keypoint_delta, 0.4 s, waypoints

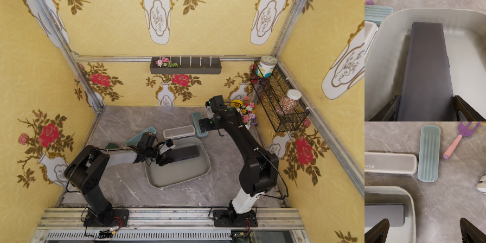R 146 682 537, -13 88 47, 97 1 25, 90. L -68 824 440, 77 61 20, 27 -2 -96, 68. Camera 885, 0 77 64, 100 0 0

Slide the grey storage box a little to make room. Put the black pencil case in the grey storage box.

R500500500 L501507501492506517499505487
